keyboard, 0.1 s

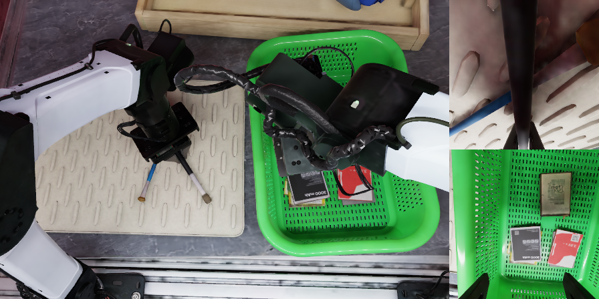R 81 563 202, -2 97 26, 99 -2 14, 75. L -142 685 243, 12 98 -18, 84 0 54, 12. Camera 705, -8 94 34, 100 8 0

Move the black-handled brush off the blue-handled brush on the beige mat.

R> x1 L> r3 x12
